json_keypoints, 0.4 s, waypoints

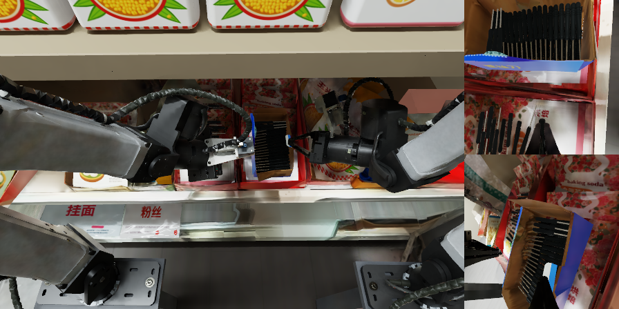R 292 -85 94, 45 79 -43, 46 -61 -64, 0. L 257 75 85, 43 -49 -76, -90 -13 -42, 5. Camera -58 46 595, 53 1 -85, 1 -100 -1
{"right": {"points": [238.2, -178.8, 145.7, 287.4, -78.5, 100.8, 296.7, -90.8, 88.0]}, "left": {"points": [206.0, 133.7, 176.3, 246.3, 73.6, 79.8, 268.4, 76.8, 90.1]}}

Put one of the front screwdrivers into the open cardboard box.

{"right": {"points": [237.3, -178.5, 145.7, 285.9, -79.0, 98.4, 295.1, -92.1, 85.0]}, "left": {"points": [222.3, 122.3, 196.4, 260.3, 48.9, 108.8, 277.1, 59.7, 109.3]}}
